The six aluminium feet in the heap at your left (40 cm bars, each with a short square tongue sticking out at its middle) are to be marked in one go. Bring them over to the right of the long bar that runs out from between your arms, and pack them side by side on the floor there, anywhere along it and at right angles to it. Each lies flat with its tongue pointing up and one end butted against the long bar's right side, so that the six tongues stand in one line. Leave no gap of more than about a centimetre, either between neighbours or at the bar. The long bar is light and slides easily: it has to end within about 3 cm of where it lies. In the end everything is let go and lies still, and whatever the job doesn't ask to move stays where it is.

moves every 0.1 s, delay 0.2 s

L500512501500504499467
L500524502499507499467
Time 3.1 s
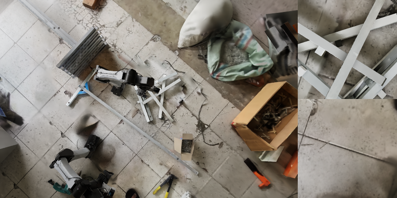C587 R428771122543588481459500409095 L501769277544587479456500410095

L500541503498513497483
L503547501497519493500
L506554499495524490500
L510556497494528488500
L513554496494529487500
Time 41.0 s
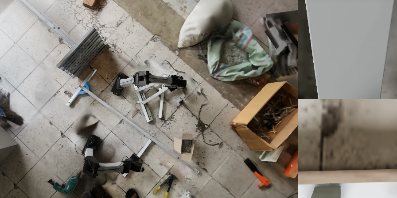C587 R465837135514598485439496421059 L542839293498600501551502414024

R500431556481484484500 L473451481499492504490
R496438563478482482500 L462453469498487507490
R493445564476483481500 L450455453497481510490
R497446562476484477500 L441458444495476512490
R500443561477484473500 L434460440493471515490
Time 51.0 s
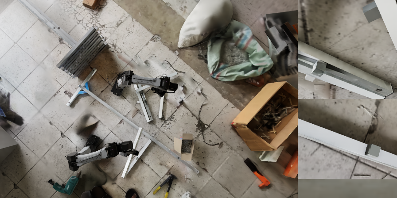C587 R459810155528590467459480411017 L513810282481597485573504432062

R476533473533520523490 L528521552508525490500
R485535483527514517490 L531521551507524488500
R495536489522509513490 L533522549507524487500
R503537495515503508490 L533520543506522487500
R511536498510499504490 L530520538505520489500
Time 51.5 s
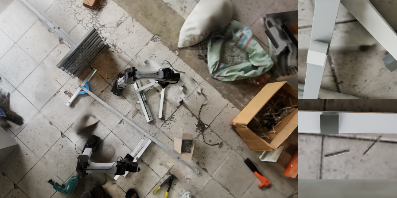C587 R455824140503600491439495421017 L521816300489599494557501418062

R513528498506498501490 L525518530505517491500
R511522498504498500490 L521515525504514493500
R505513500503499501490 L515509516504510494500
R500507501503499502490 L511507509503506496500
R497504503503499503490 L509505506503504497500
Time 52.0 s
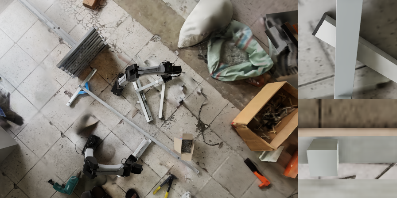C587 R460835138502600497439499421017 L529821310497600497542498409062

R495503503503499503490 L507505504503502498500
R494503503503499504490 L506504504503502498500
R494503503503499504490 L506504504503501498500
R494503503503499504490 L505504503502501498500
R495501503502499503490 L503503502
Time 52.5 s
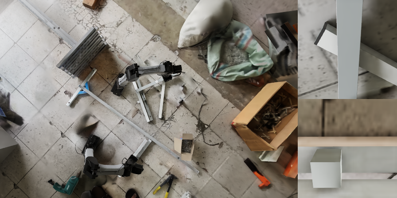C587 R460835138503600498439500420017 L530821311499600498539499408062

R497498502 L501503501
R499497501 L499503500
R501497500 L498502499
R501498500 L497502499
L498501499
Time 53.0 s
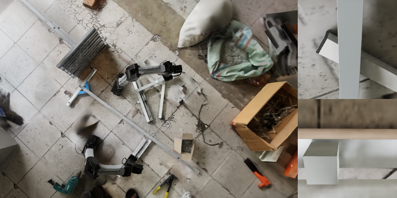C587 R459836139500600500440500420017 L531822312500600500539500408062

hold
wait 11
R503501501 L507505502
R506503502 L514512505
R510505503 L524523508501501500500
R514507503 L532531511
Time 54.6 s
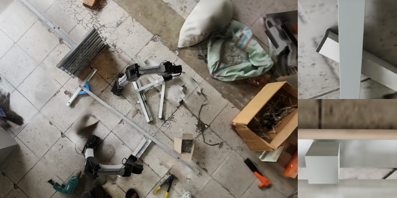C587 R459836139500600500440500420017 L531823312499600499539500408062

R515509504 L531535512
R514511505 L527534512
R511511504 L520531511
R509511503 L518528511502500497500
R507509502 L516523509502500497500
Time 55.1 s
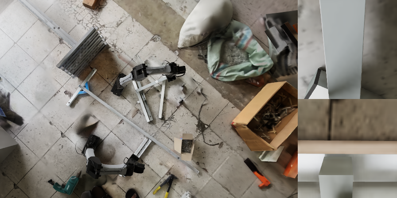C587 R462838139499600500440500420017 L540837314497600499538500407062

R506508502 L513520508
R505507502 L508514507
R504507502 L506509507
R503507502 L503506506
R503506502 L502506506
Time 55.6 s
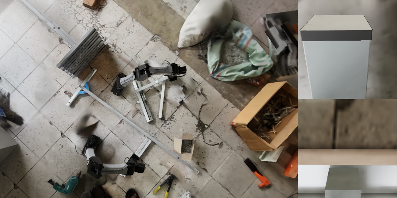C587 R463839139500600500440500420017 L543842315500600500538500407062

R502506502 L501506505
R502505502 L501506505
R502505502 L500505505
R502503502 L501503503
hold
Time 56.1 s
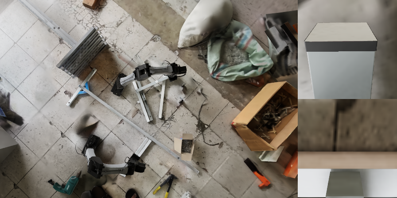C587 R464840140500600500440500420017 L544843316499600500538501407062

hold
L501498500
L502498499
L502498499
L502498499
hold
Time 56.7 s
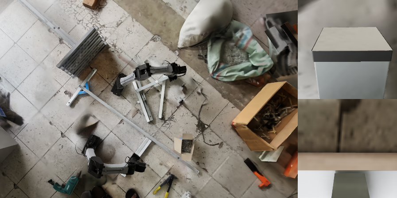C587 R464840140500600500440500420017 L544844317499600501538501407062

hold
hold
R499500499 L499500499500500500460
R499498500 L499500499500500500460
R499497499500500501514 L499500500500500500460
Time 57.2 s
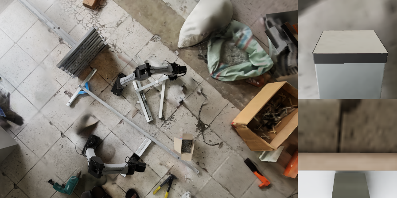C587 R464840140500600500440500420017 L544844317500600501538501407034

R500497499500500500513 L499500500500500500476
R499495499500500500512 L499500500500500500476
R498492499 L499500499500500500476
R499489499
R499486499
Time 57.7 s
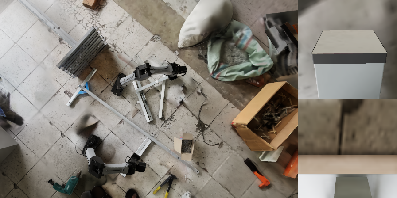C587 R464841140500600500440500420029 L544844317500600501538501407025

R498478499499500500530 L497490500
R497473499500500500530 L495480499
R496464500499500500517 L493466499
R496456501 L491451498
R498450509498500495500 L490442494499500498490
R499447516496500491500 L489438490498499496490
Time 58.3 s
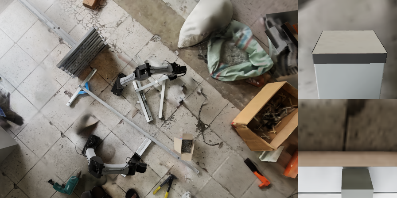C587 R466835140500600500440500420059 L542841316497600500538501407024

R503448529494501484500 L485444474492496492490
R509449538491502478500 L484452459487494489490
R514455546489503473500 L485458438480491484490
R520459549488504469500 L492460424476489479490
R526461547488506465500 L499459417473486474490
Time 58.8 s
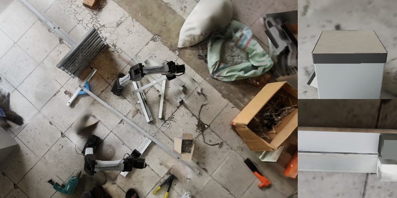C587 R469821157519598492443504418059 L536824306508599492541490410024

R530459545488507463500 L504457416471485471490
R533456543487508461500 L509455416471484468490
R535452543487508459500 L511453417470483467490
R535450542488509459500 L513451417471483465490
R534448540488509458500 L515447418471483464490
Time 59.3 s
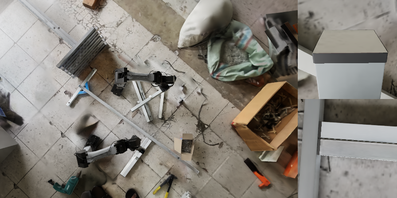C587 R477815181549585480448510415059 L529816277535589472545458421024

R534449539488509459500 L517444421472482463490
R533454539488509460500 L519440424472481461490
R531458536489509463500 L519438430473480461490
R529454533491508464500 L518435435473480461490
R525451522493508469500 L519437451476481465490
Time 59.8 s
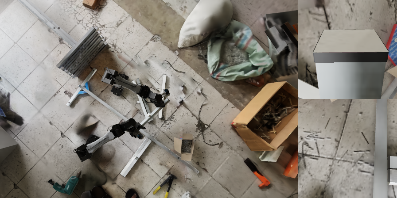C587 R487806203578554469454517413059 L526808244565564458533427440024

R520452514495507474500 L519443464478483470490
R513459503497507481500 L517456484483487479490
R508467496499506487500 L514465497487490485490
R504474493500505491500 L511471502490493490490
R503479493500503493500 L507476500491496492490
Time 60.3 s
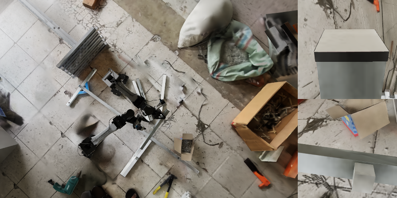C587 R493799212587531463455521413059 L528798228584537460517412455024

R503482494500503495500 L505480499492497494490
R502483494500502495500 L504481498492498494490
R501486494500502496500 L504483498494499495490
R501488495501502497500 L503487498495500496490
R500490496 L501491498497500497490
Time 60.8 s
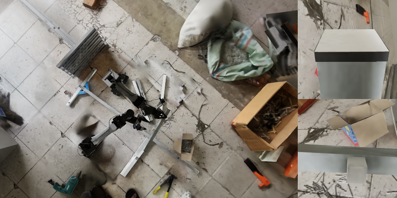C587 R494796211588527461455522414059 L530794229587531462515409461024

R500492497 L500494498
R500493499 L500498499
R499493499
R499494499
R499495499
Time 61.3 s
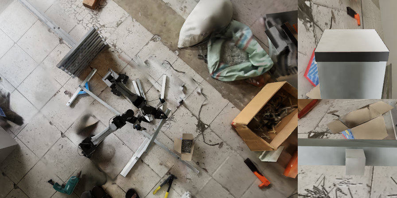C587 R494795211588526460454523414059 L531792228588527461512408464024

R499496499
hold
hold
R500502500
R500502500
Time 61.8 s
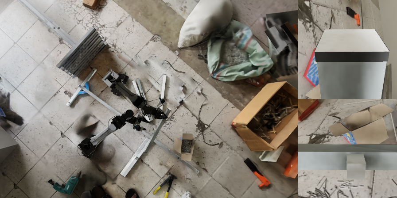C587 R494794211588526460454524414059 L531791228588527461512408464024

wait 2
R506502495
R512504489
R520506484
R527508484
R530511490500496500500
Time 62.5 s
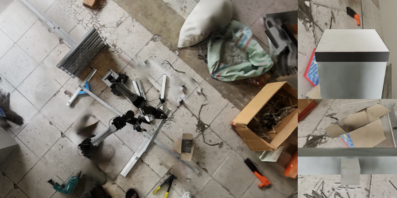C587 R496793207587526458452524416059 L531792228588527461513408464024

R531516496500495500500
R528521502499495501500
R523525505498495503500
R516522507498495503500
R510518508499496502500
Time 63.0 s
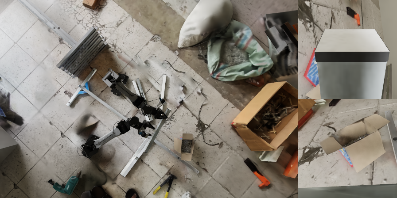C587 R505793200587525458452526416059 L531792228588527461513408464024

R507516508499496502500
R507516508499497502500
R507517507499497502500
R506517507499497502500
R505517506498497503500
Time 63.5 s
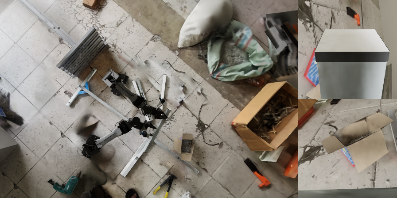C587 R507794201588525459453527416059 L531792228588527461513408464025

R503512504498498502500
R501505502
hold
hold
hold
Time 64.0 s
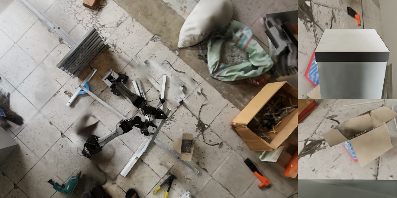C587 R508797202588526461455525414059 L531792228588528461513408463025

hold
R499501499
R499501499
R499501499
hold
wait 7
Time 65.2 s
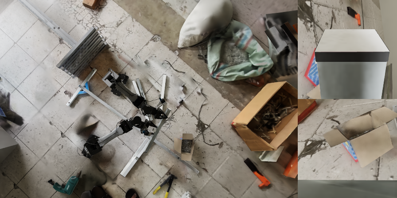C587 R508798202588526461455524414059 L531792228588528461513408463025

hold
R499500500500500500460 L499499500
R499500500500500500460
R499499500500500500460
R500498500501500500479 L500499501
R499498499500501500483
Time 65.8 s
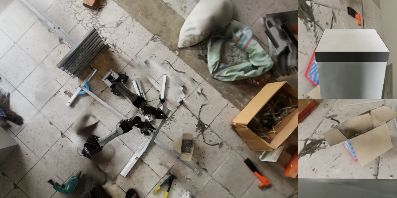C587 R508798203588526461455524414017 L530792228588528461513408463025

R499498499500501500483
R500498499500501500483
R500499499
R500499499 L500499500500500500528
R499498499 L500499500500500500528
R500498499 L500499500500500500524
R501496500
R502494500 L487495506
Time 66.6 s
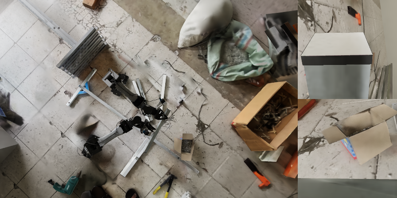C587 R507799202588527461454522414017 L530792228588528461513408463051

R502494500 L473492512
R502494501 L463494524502498505500
R502495501 L461500530504496509500
R502495501 L476519538509491520500
R502495501 L489541544514487530500
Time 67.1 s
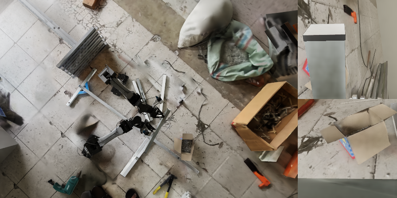C587 R507799202588527460454522414017 L521785233588526460512407466051

R502497496 L502560549517484540500
R501500491 L508563555517482545500
R489502479 L508567556514482550511
R476504469 L503569555512483553511
R456503460 L498569554508483555506
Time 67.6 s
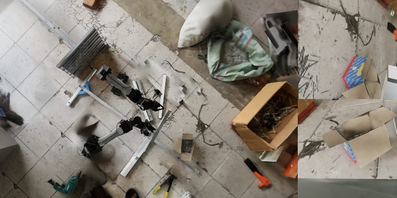C587 R508798200588525459453525415017 L524797251576562482553424462056

R446493458501497499490 L493566553506484555500
R441487457502496497490 L490562550502485554500
R440487457502496497490 L487557547500485552500
R442493458502496498490 L483546537498488545500
R443499459501496500490 L480536528498491538500
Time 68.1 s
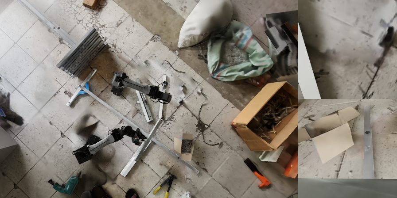C587 R486798181587526457451524416017 L532818272530595500593471476062

R450505466502495505490 L476522514498495527500
R457508473503495509490 L477512506499498519500
R468514483505494517490 L478508502500500513500
R473525489507493525490 L483507502501500510500
R475535492509493534490 L487507502501500509500
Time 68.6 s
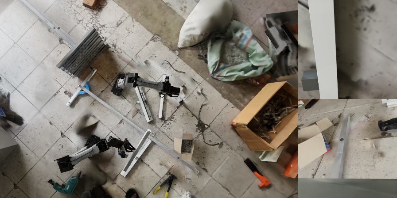C587 R467792165587527458451529418017 L530825279506600499599494485062

R476534494512493537490 L487507502501500509500
R472533495515493541490 L489506502501500508500
R466536495517493545490 L492505502501500506500
R461542495518492550490 L494503502501500503500
R456546496520492554490 L498501501
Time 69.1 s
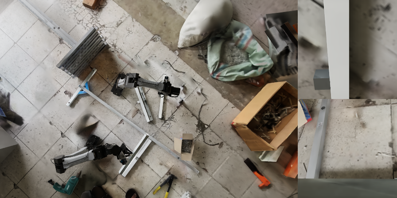C587 R462794158573559466444523420017 L527826279499600500599501485062

R451547497521492556490
R449542499522491555490
R451541501521491551490
R454540502520491546490
R464544502516492536490
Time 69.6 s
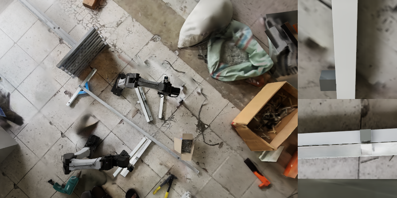C587 R455805149527595486436506423017 L527827279498600500599502485062

R475545502513493527490
R487547501510494518490
R496549499508495512490
R501550497507496509490
R502552497506497508490
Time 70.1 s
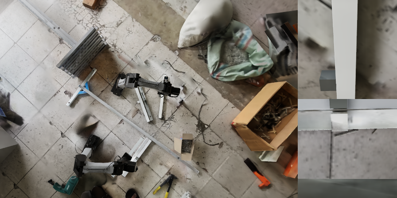C587 R453819146506600495438500421017 L527827279498600500599502485062

R500544500505497507490
R497537502505497506490
R492525505505497506490
R487518507505498507490
R484514508506498507490
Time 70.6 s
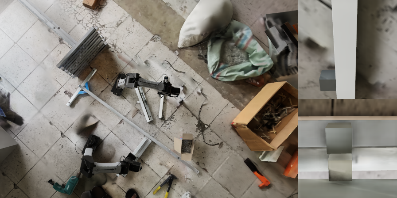C587 R458831142505600495439499421017 L527827279498600500599502485062

R483514509506498508490
R483514509506498508490
R482514509505498508490
R483512508505499508490
R488507506503499506490
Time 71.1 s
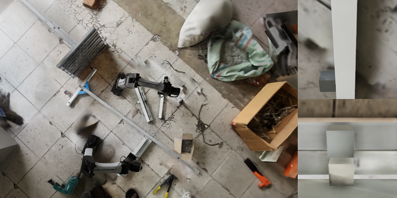C587 R458834143504600497440500420017 L527827279498600500599502485062

R492503504502499504490
R494500502
R496500501
R497500500
hold
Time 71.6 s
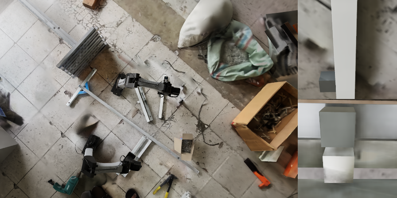C587 R455835144500600500441500419017 L527827279498600500599502485062

hold
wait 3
R503500499 L500506506
R506502500 L500513512
R510504499 L501523520
R514506499500501499490 L503528525
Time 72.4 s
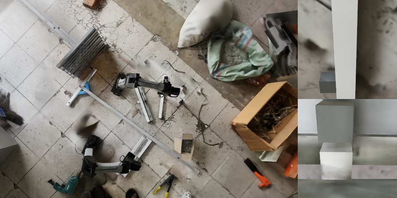C587 R455835144499600500441500419017 L526829280497600501599503485062

R517505499 L506531523
R518504499499501497490 L508533519
R517503499499501496490 L509532513499502498500
R515503499499501496490 L509534510
R513502499499502496490 L507530507
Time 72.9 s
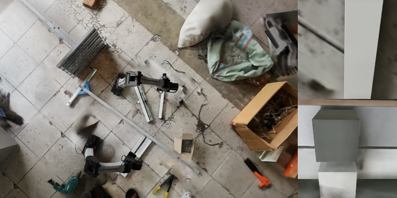C587 R456839144496600501441498419017 L526839289498600500599502487062

R513502499499502496490 L505525505
R511501499499502496490 L504516503
R510501499499501497490 L504511502
R509500499 L503508501
R508500500 L501508501
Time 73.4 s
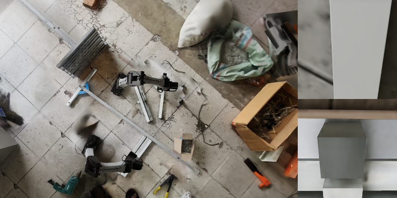C587 R457840143498600500441499420017 L527846290499600500599501486062

R508500499 L500508501
R508500499 L500508501
R508500499 L499506501
R506499499 L500503501
R505499500
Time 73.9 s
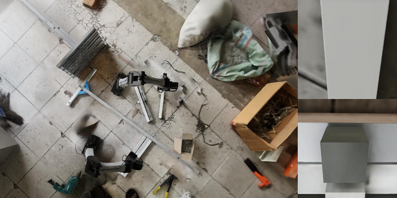C587 R458840143499600501440500420017 L527848291498600500599502486062

R503498500
R502498500
R501498500
hold
hold
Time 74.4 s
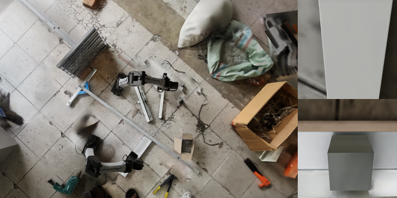C587 R459840143500600500440500420017 L527848291498600500599502485062

R500498500 L500499499500500499460
R500496500 L501499499500500499460
R500495499500500500514 L500499500500500500460
R500495500500500500513 L499500500500500500476
R499495500500500500512 L499499500500500500476
R496495501 L499499500500500500476
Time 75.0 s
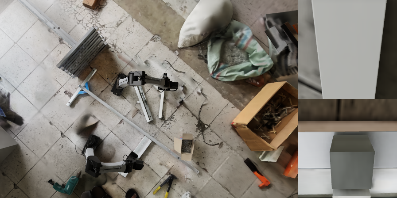C587 R460839143501600499440500420029 L527848291498600500599502485025

R495493501
R495490501
R496481501501500501530 L499493500
R495473501501500501530 L499486500
R495461505499499499517 L499476500
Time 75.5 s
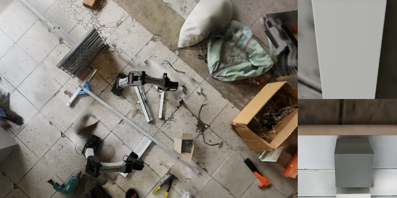C587 R461838143501600499440500420043 L527848291498600500599502485024

R494453510498498498500 L500466500
R496450527491494492500 L504457499
R498452541485492487500 L505452499500500497490
R501460559479489480500 L502454498
R503470566475488475500 L498460497
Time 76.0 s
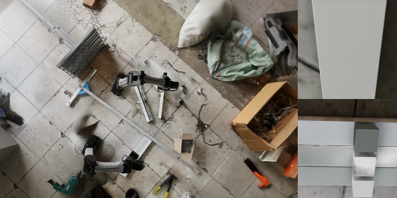C587 R463823150508599492445498416059 L527841291497600500599503485024

R508476566473489469500 L492465491499501500490
R516476564472490464500 L490467486498501500490
R521472561474491459500 L486465475496501499490
R525467561476492456500 L483462465494502498490
R524465558479492455500 L479460456492502498490
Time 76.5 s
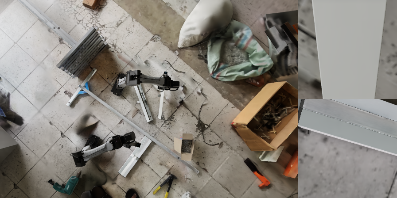C587 R463816185544584469468483407059 L525832289496600500599504484024

R525465556482492455500 L475461452491501499490
R522473549484494459500 L472464451491501501490
R520477544485494463500 L470466451491500502490
R517477537489496467500 L469466451491500503490
R515475534492496470500 L469464451491499502490
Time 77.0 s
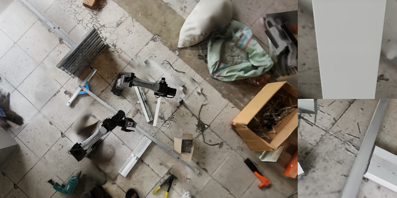C587 R470808211583546467477475406059 L517821271497600491597501477024

R513475530494497474500 L471462451490499501490
R510477528496496476500 L472461452490499501490
R508480525497496479500 L475463456490499501490
R506482523497496480500 L477466460491498501490
R504483518498497483500 L481472469493498501490
